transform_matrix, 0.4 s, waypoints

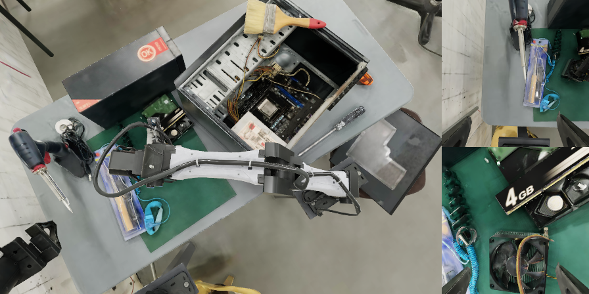R 360 108 70, 39 3 -92, -37 -91 -19, 92. L 275 360 313, 46 2 -89, 3 -100 -1, 92. Camera 157 11 796, 17 -10 -98, -52 -86 0
right matrix: 0.843 -0.373 0.388 0.360 -0.416 -0.909 0.030 0.108 0.341 -0.187 -0.921 0.070; gripper: 0.092
left matrix: 0.885 0.026 0.464 0.275 0.020 -1.000 0.017 0.360 0.465 -0.006 -0.885 0.313; gripper: 0.092

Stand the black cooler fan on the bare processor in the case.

right matrix: 0.858 -0.369 0.358 0.357 -0.394 -0.919 -0.005 0.107 0.331 -0.136 -0.934 0.027
left matrix: 0.885 0.026 0.465 0.275 0.020 -1.000 0.017 0.360 0.465 -0.006 -0.885 0.313
